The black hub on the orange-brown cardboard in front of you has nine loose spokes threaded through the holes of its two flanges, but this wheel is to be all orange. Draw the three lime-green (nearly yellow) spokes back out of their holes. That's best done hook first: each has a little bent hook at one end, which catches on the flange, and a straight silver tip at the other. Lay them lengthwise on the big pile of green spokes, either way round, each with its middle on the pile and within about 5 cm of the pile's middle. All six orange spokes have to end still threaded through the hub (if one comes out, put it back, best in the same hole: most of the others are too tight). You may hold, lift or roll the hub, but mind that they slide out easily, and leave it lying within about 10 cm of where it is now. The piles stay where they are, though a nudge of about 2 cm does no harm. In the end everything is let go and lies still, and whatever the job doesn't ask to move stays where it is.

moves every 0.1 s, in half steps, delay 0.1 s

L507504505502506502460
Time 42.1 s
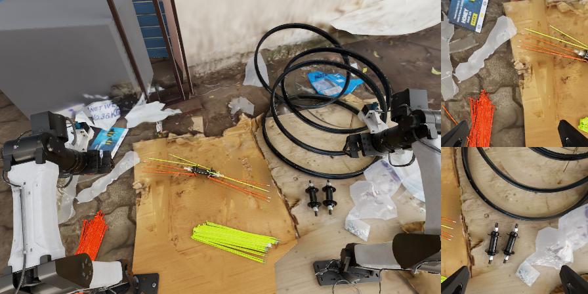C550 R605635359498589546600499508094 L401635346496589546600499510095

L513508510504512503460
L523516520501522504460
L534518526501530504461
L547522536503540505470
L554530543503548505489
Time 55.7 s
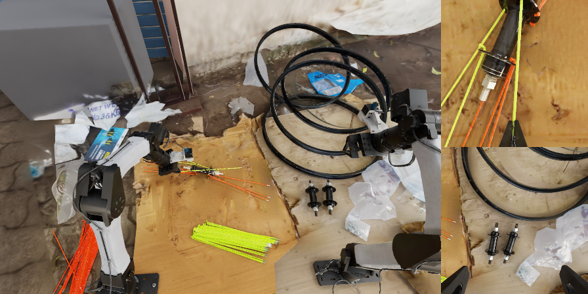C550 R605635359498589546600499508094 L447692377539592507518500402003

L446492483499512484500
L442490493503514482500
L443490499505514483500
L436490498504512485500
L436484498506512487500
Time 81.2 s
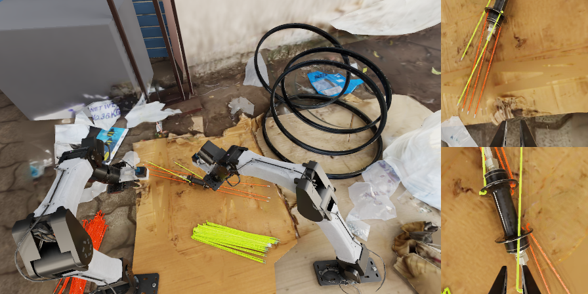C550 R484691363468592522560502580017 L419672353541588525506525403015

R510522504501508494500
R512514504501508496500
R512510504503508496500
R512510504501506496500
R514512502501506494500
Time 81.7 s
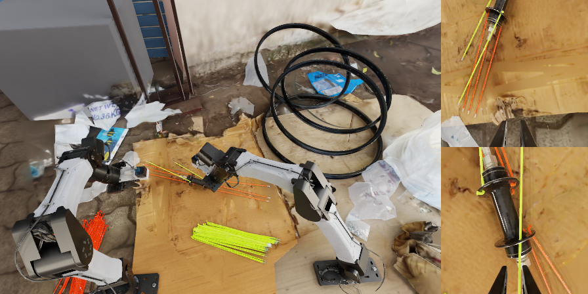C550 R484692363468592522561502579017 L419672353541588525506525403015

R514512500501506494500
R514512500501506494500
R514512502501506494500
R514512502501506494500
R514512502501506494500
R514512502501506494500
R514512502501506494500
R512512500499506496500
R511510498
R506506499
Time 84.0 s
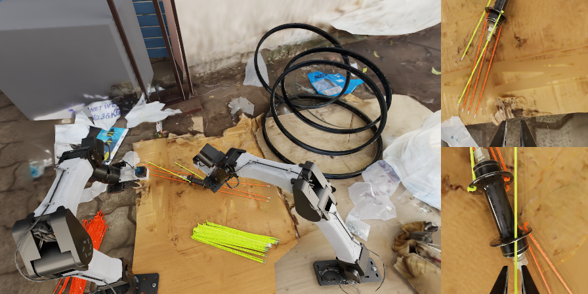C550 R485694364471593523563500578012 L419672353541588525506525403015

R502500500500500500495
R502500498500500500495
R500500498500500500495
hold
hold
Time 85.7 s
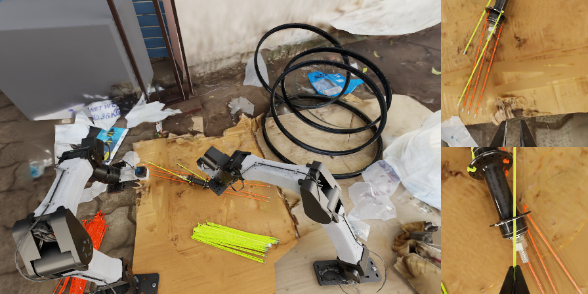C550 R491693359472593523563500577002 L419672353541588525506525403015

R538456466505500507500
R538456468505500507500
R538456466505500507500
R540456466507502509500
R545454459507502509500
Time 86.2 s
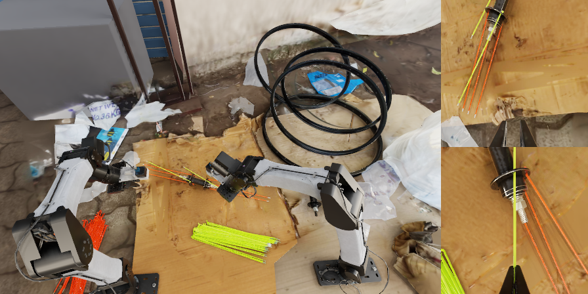C550 R501690351473593523563499577002 L419672353541588525506525403015

R550452455507500509500
R554452454505500509500
R556452454505500509500
R544458465505500509500
R545462461505500509500
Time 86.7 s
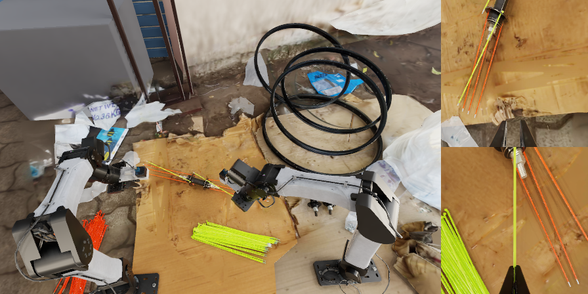C550 R513686341473593523563499577002 L419672353541588525506525403015

R549464457505500507500
R554464454503500507500
R556460452503502507500
R560464451503502507500
R558468453
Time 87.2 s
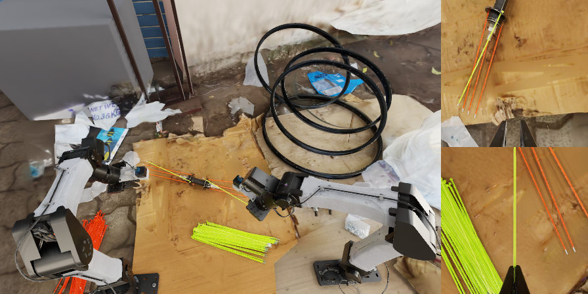C550 R524682331472593524563500577002 L419672353541588525506525403015

R555460448503492507500
R549454445503484507500
R543458446501482506500
R529488436503474507500
R512518425503468509500
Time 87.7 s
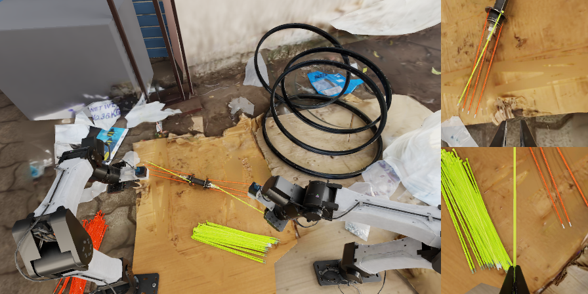C550 R533675321466591525559500581002 L419672353541588525506525403015

R501534427503468507500
R486540447504470513500
R473544463505472517500
R468548471505472519500
R467528479505476519500
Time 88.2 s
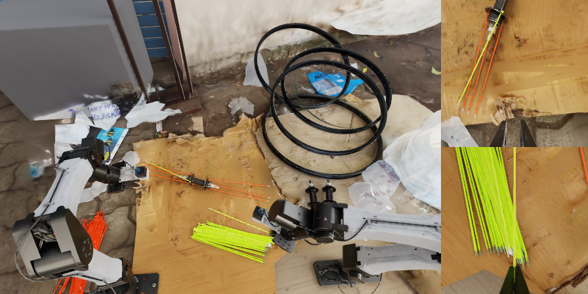C550 R537689309465592518543499590002 L419672353541588525506525403015

R463516488505478521500
R465514492505480521500
R471520493503480519500
R475518492504480515500
R475510494502482514500
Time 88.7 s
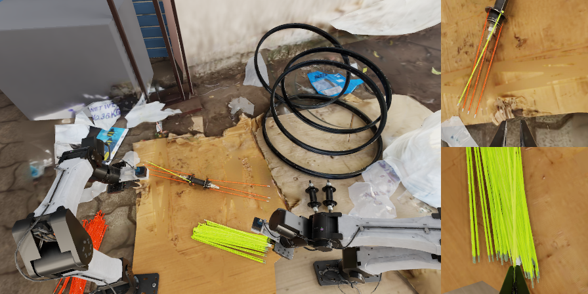C550 R535696307459590516535499594002 L419672353541588525506525403015

R474506496502484514500
R478506497502486512500
R481508495502486511500
R483508495500488510500
R483508495500488510500
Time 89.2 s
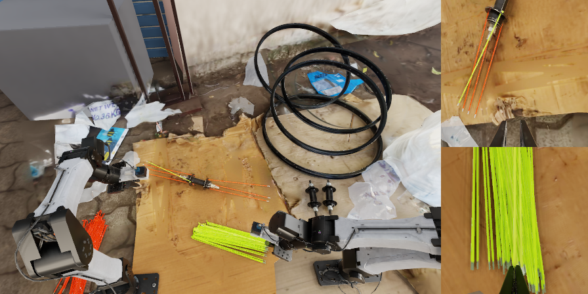C550 R533700307455588516530498595002 L419672353541588525506525403015

R487504494499488508500
R489500494499490508500
R491496492497492506500
R491496494497492506500
R493496495497494506500
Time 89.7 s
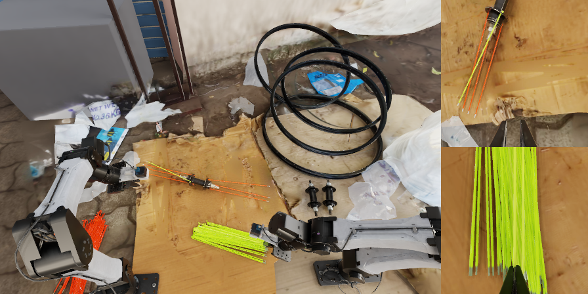C550 R532701307454587515528498596002 L419672353541588525506525403015

R493496495497494504500
R493496495497494504500
R493496495499494504500
R493496495499494504500
R493496495497494504500
R494496497497494504500
R494496497499494504500
R493494495499494504500
R493494495497494504514
R494496497497494504514
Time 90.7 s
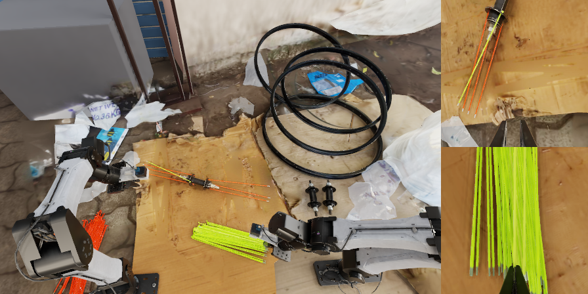C550 R532701307454587515528498596007 L419672353541588525506525403016

R494496497497494504509
R493494495499494504500
R494494497499496504500
R494494497499496504500
R494478499504496503500
R492460501506498501500
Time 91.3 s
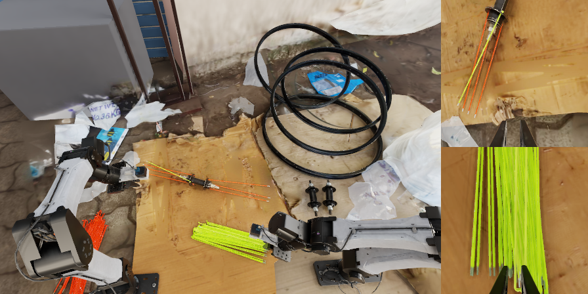C550 R532701306454588514527499596015 L419672353541588525506525403016

R480432509514498498500
R464402521522500500500
R440392543529502497500
R432402558532506491500
R433434564531506485500
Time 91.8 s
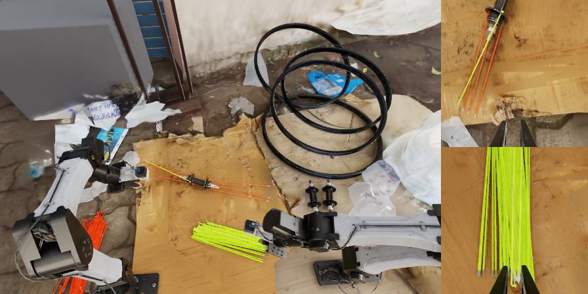C550 R524686311456586524527487595015 L419672353541588525506525403016

R439454563531504485500
R446464558529502486500
R442468560528502488500
R433466562528502490500
R431470562528502492500
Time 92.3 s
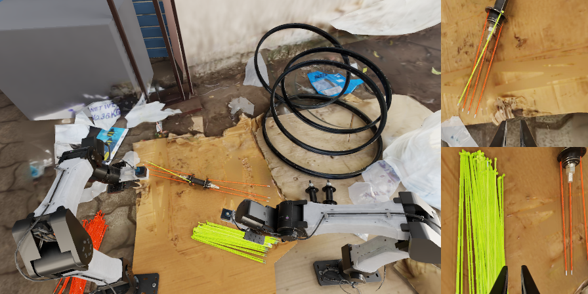C550 R511682321466586539528470591015 L419672353541588525506525403016

R431474566530502493500
R433478566530502493500
R433480566528502492500
R432482570530502493500
R431484574530504493500
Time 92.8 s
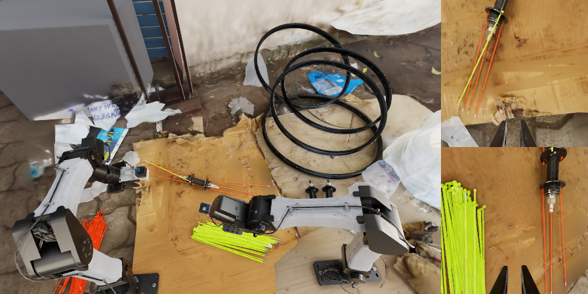C550 R497682331472581551526455586015 L419672353541588525506525403016

R436486573530504493500
R435490577529504495500
R437492575529504495500
R440492573527504494500
R454486558523504498500
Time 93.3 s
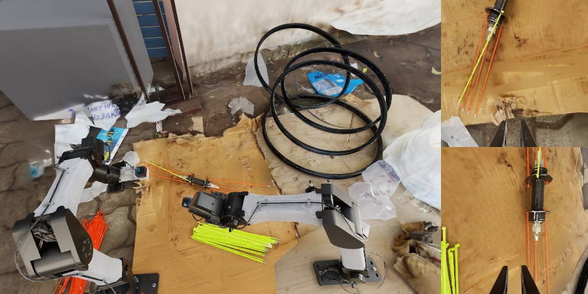C550 R484685342478575562524442578015 L419672353541588525506525403016

R464486551521502497500
R470486548518502499500
R468488548518502499500
R473492544516502501500
R476492539514502500500
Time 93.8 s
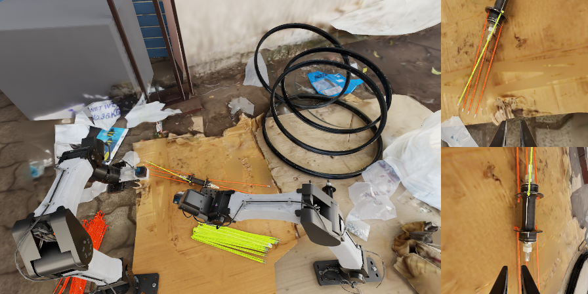C550 R479687348481570569522435573015 L419672353541588525506525403016

R478488535512502500500
R476484535512502502500
R480486533512502502500
R482488534512504502500
R483490532510504502500
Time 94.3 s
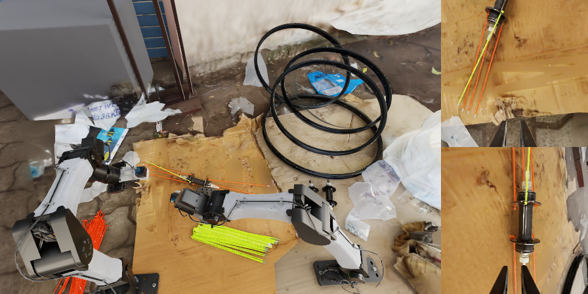C550 R476688351482568571521432570015 L419672353541588525506525403016

R486486526508502503500
R490484523508502503500
R495482519508502503500
R495482519506502503500
R495484517506502503500
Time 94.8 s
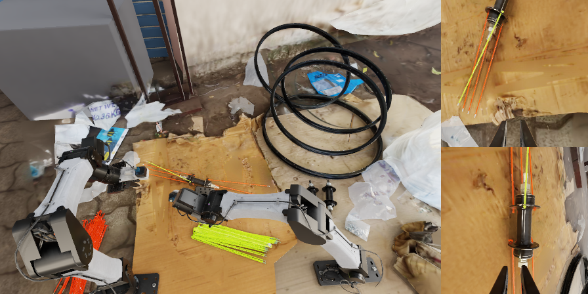C550 R475689352482567572521431569015 L419672353541588525506525403016

R495484517506502503500
R495484517506502503500
R493484517506502503500
R495484517506502503500
R493484517506502503500
R493484517506502503500
R493484517506502503500
R493484517506502503500
R482494534506502503500
R472508548
R467524557
R467532555
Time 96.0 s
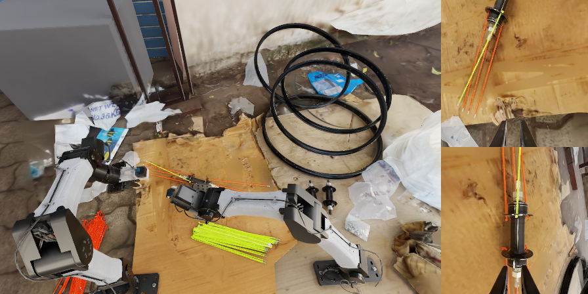C550 R472689358483565574523429567015 L419672353541588525506525403016

R473526540
R473518530
R474512522
R474510520
R481514517
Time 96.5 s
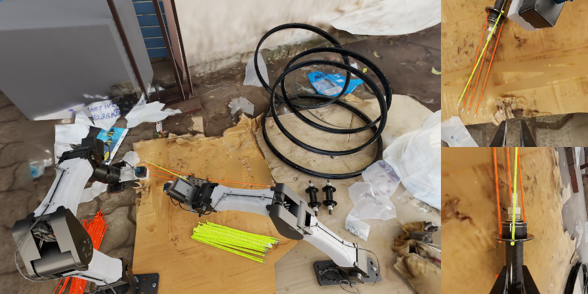C550 R467693366483563576523428565015 L419672353541588525506525403016

R486516514
R488516512494496499500
R488516510494496499500
R488516510494496499500
R489516508494496499500
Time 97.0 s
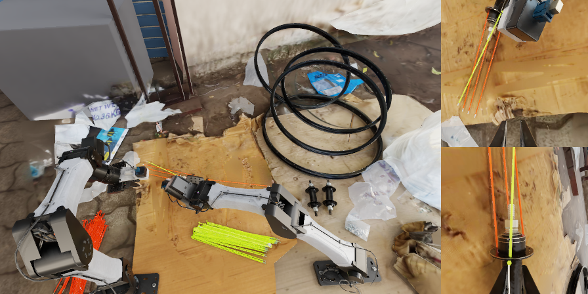C550 R464695369483563576524428565015 L419672353541588525506525403016

R491514505494496499500
R494514501494496499500
R494514499494496499500
R494514499496496501500
R494514499
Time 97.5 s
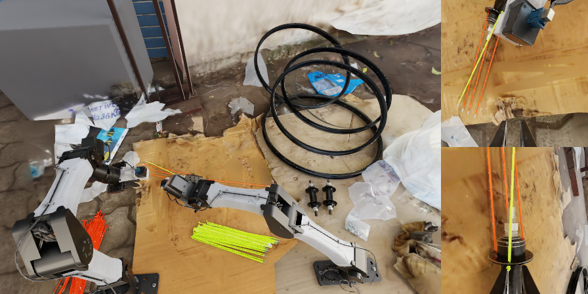C550 R464695369484563576523428565015 L419672353541588525506525403016

R494514499
R494514499
R494514499
R494514499
R496514499
R498514498
R499512496
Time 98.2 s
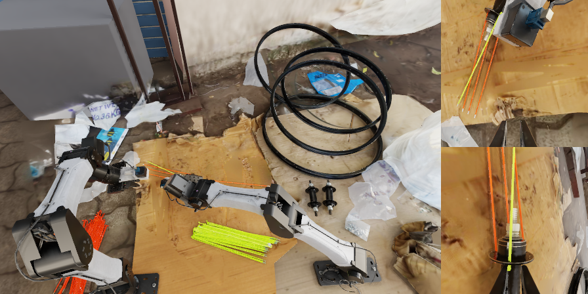C550 R463695370482563575523428566015 L419672353541588525506525403016

R501512496
R500510498
R501510496
R501510496
R500510498
R501512496
R500510498
R500510498
R500510498
R501512496496500497495
R500510498496500497495
R500510498496500497494
R500508498496500499495
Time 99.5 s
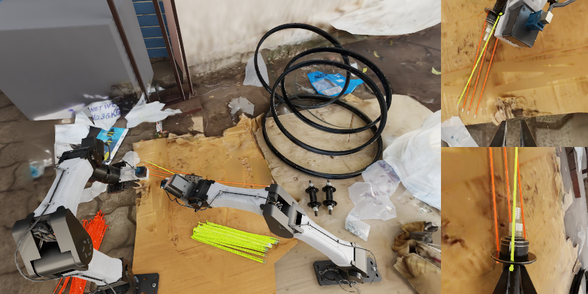C550 R463697370482564575523429566009 L419672353541588525506525403016

R500500498498500500495
R500494498498500500495
R501496496
R501498496
R501498496
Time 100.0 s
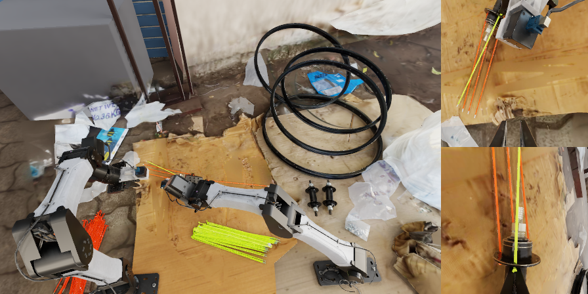C550 R463697370482564575523429566002 L419672353541588525506525403016

R501498496
R501496496498500500506
R501498496
R501498496
R501496496
R501498496
R501498496
R501498496
R501498496
R501498496
R501498496
R501498496
R501498496
R501498496
R501498496
R508488491
R514480486500500502500
R521482481
R526484480
R527486482
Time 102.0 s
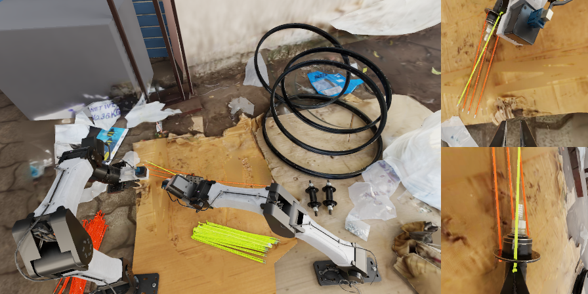C550 R465697369482564574523430567002 L419672353541588525506525403016

R523488485
R525490486
R527492484499502496500
R527492484499502494500
R525492486499502494500
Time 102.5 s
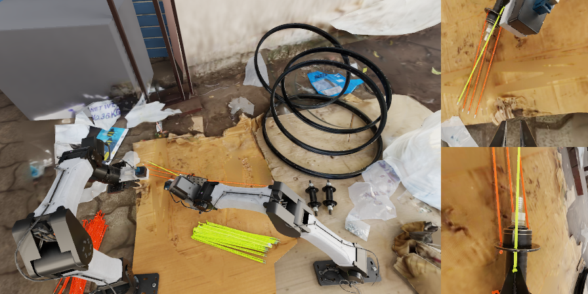C550 R467697368480564574525430567002 L419672353541588525506525403016

R522494487499500492500
R520492487499500492500
R520494487499500492500
R520494489499500492500
R520494489499500492500
R520492489499500492500
R520494487499500492500
R520494489499500492500
R520494489499500492500
R520494489499500492500
R520494489499500492500
R520492489499500492500
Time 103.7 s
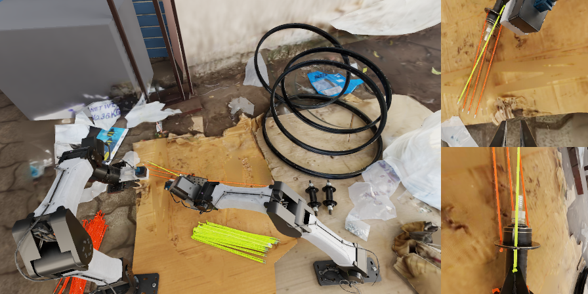C550 R467697368480564574525430567001 L419672353541588525506525403016

R518492489501500494500
R511494494
R509496495
R507496497
R507496497
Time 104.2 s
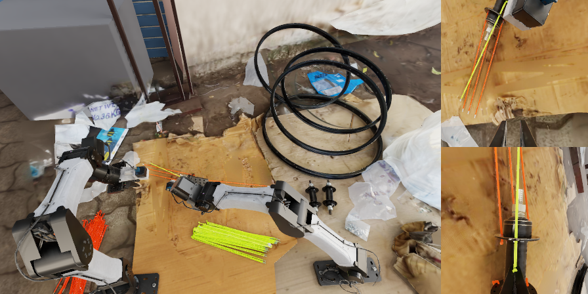C550 R469696367481565574524430567001 L419672353541588525506525403016

R507496497
R507496497
R507496497
R505496497
R504496499
R502496498
R502496500
R502496500
R502496500
R502496500
R502496500
R502496500
R502496500
R502496500
R500496500500500498519
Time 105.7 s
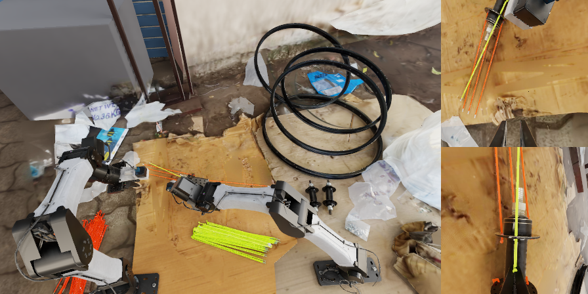C550 R469696366482565574523430567001 L419672353541588525506525403016

R500496500500500498519
R498494502502500500512
R487488504503500507500
R485486506505500509500
R485486508505502509500
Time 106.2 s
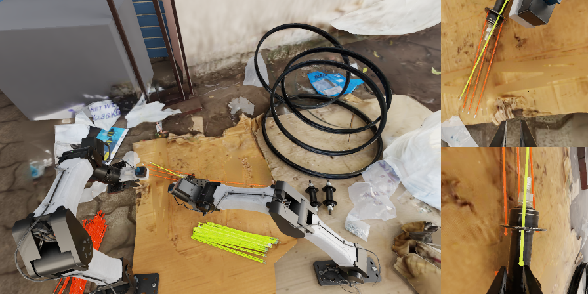C550 R471698365485567573519430569019 L419672353541588525506525403016

R480488511505502509500
R478492513503502509500
R473494516503502509500
R471498518503502509500
R469500517505502509500
R471506518503502509500
R475510516503502509500
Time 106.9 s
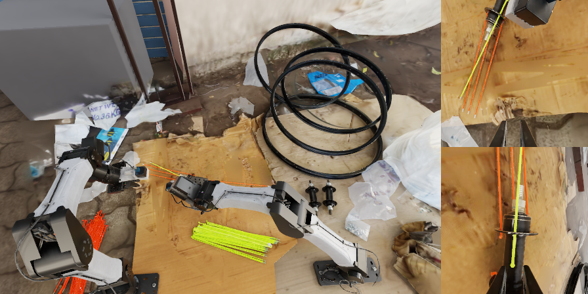C550 R469695366485567573520430568019 L419672353541588525506525403016

R477508515503502509500
R480508513503502509500
R480508513503502509500
R479508515505502509500
R477506515505502509500
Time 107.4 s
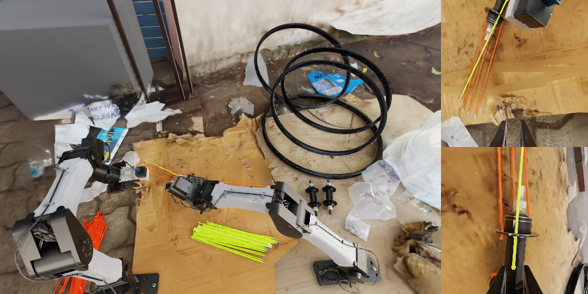C550 R469695366485567573520430568019 L419672353541588525506525403016

R482506513505502509500
R482502513505502509500
R482500511505502509500
R484500514505502509500
R484500514505502509500
R484500512505502509500
R484500512505502509500
R484500514505502509500
R484500514505502509500
R484500512505502509500
R484500512505502509500
R484500512505502509500
R484500512505502509500
R484500512503502509500
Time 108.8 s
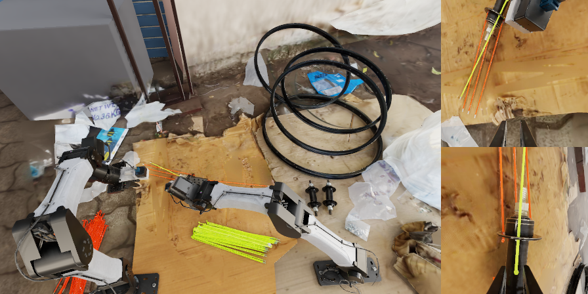C550 R468696366484566573520430568019 L419672353541588525506525403016

R486500512503502507500
R491500509
R493498507
R493498507
R493498507
